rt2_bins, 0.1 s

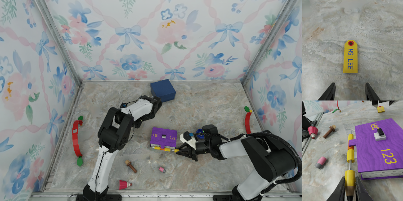R 224 -63 38, 2 91 -41, 96 -14 -25, 16. L 402 195 41, 24 63 -74, 94 -35 0, 47. Camera -119 70 881, 62 0 -78, 0 -100 0

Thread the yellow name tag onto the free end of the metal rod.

0 128 128 128 128 128 128 229 128 128 128 128 128 128 121
